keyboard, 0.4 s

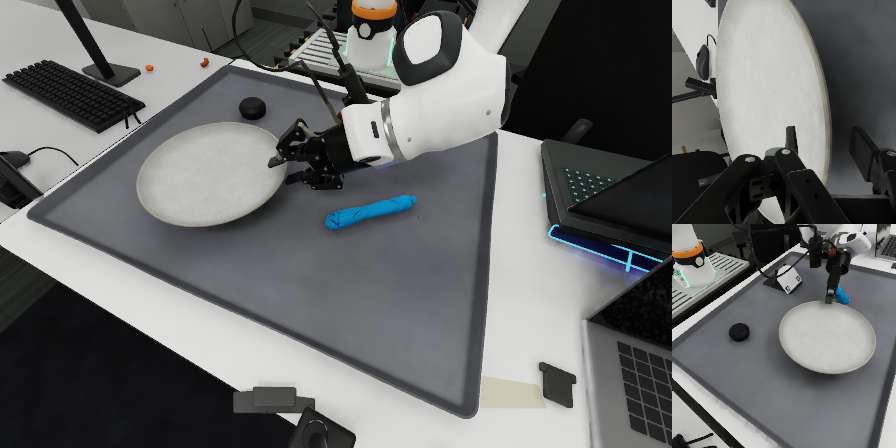R -89 346 348, -84 52 15, 52 85 -8, 44. Camera 416, 2 83 56, 100 -2 0

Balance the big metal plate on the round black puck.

> x20
